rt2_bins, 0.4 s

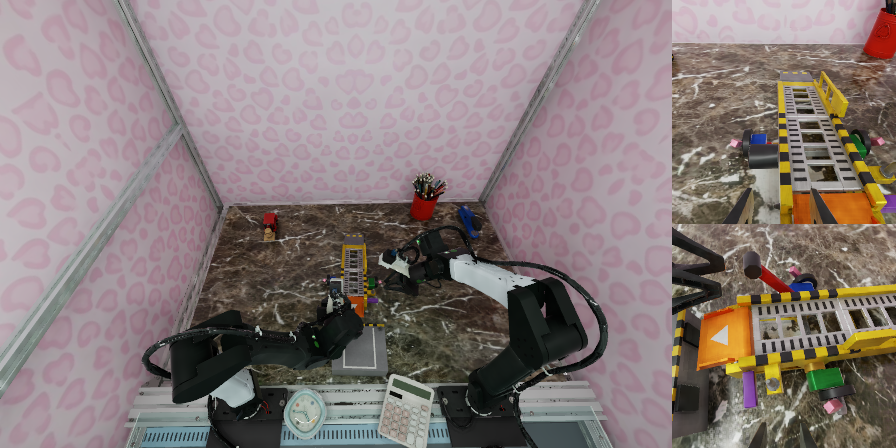R 296 -92 103, 8 73 -68, 96 -23 -13, 21. L 257 60 108, 93 -11 -36, -10 -99 5, 35. Camera -122 59 876, 65 1 -76, -1 -100 -2

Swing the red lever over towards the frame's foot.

0 127 135 124 128 114 140 194 128 128 128 128 128 128 154
